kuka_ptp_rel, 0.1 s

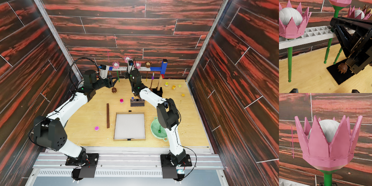R joints 34 124 104 26 17 -2, 570 25 329, 95 30 8, 30 -95 2, 8. L joints -13 91 75 0 25 -7, 464 124 311, 75 -60 -26, -56 -80 24, 56. Camera -112 -47 859, 63 -2 -78, 0 -100 2

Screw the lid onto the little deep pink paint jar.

R: PTP_REL {A1 0.11, A2 0.12, A3 0.26, A4 -0.04, A5 0.36, A6 -0.22}
R: GRIP(27.0)
L: PTP_REL {A1 -0.45, A2 0.19, A3 -0.04, A4 -1.42, A5 -1.24, A6 0.24}
L: GRIP(55.7)
